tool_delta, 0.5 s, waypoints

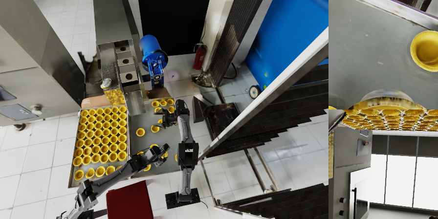R -58 864 423, -94 33 5, -3 7 -100, 76. L -6 966 223, 56 74 38, 57 -1 -82, 60. Camera 1062, 0 87 50, 100 0 0

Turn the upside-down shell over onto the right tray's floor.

R499501500499500501501 L491502504501497501498
